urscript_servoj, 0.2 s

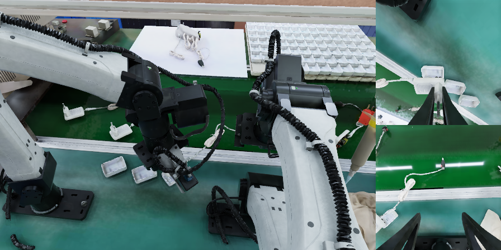R joints -3 31 34 -65 -1 0, 151 -243 119, 48 0 -88, -3 -100 -2, 74. L joints -74 91 62 -56 -2 65, 86 -36 75, 6 -7 -100, -65 75 -9, 13. Camera -227 -126 554, 68 8 -73, 11 -99 -2
servoj([-0.0454, 0.5414, 0.6021, -1.1308, -0.0239, -0.0001]) # right
rq_move(55) # right
servoj([-1.2837, 1.5894, 1.0791, -0.9758, -0.0322, 1.1385]) # left
rq_move(218) # left

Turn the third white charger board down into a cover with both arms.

servoj([-0.0425, 0.5447, 0.5938, -1.1025, -0.0028, 0.0024]) # right
rq_move(54) # right
servoj([-1.2834, 1.6071, 1.0577, -0.9358, -0.0317, 1.1396]) # left
rq_move(255) # left
